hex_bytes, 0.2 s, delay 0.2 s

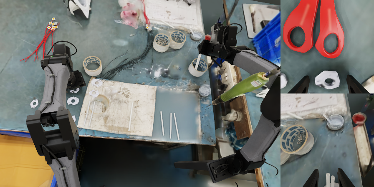R 405 660 553, -6 72 69, 99 16 -7, 34. L -221 741 327, -4 99 10, 89 0 45, 66. Camera 755, 11 92 39, 99 -12 0

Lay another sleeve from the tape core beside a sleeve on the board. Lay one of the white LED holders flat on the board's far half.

7F78028027F48137F8C598047F88008008008006C8
